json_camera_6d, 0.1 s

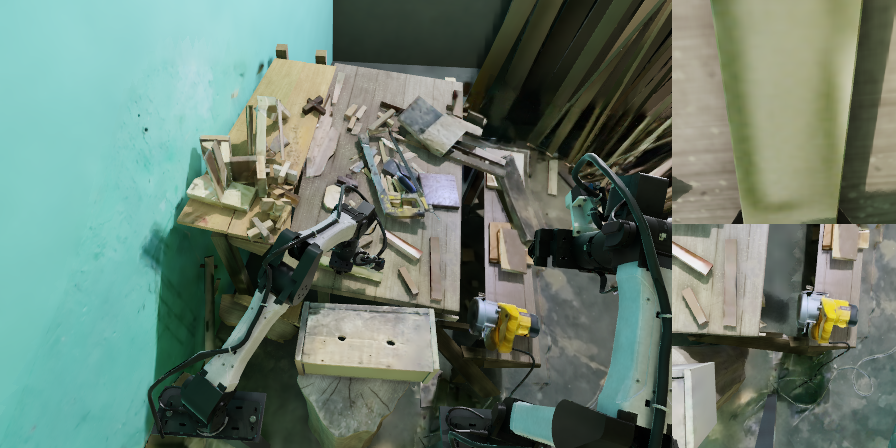R 409 54 734, 3 12 99, 100 8 -4, 92. L 16 125 1180, -9 55 83, -25 79 -56, 33. Camera 1076, 1 -56 -83
{"right": {"position": [0.409, 0.054, 0.734], "rotation": [0.088, -0.990, 0.112, 0.996, 0.084, -0.044], "gripper": 0.092}, "left": {"position": [0.016, 0.125, 1.180], "rotation": [0.963, 0.261, -0.064, -0.251, 0.791, -0.558], "gripper": 0.033}}

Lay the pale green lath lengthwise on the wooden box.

{"right": {"position": [0.392, 0.060, 0.767], "rotation": [0.050, -0.987, 0.156, 0.998, 0.045, -0.033], "gripper": 0.092}, "left": {"position": [0.017, 0.106, 1.155], "rotation": [0.965, 0.253, -0.069, -0.249, 0.803, -0.541], "gripper": 0.017}}
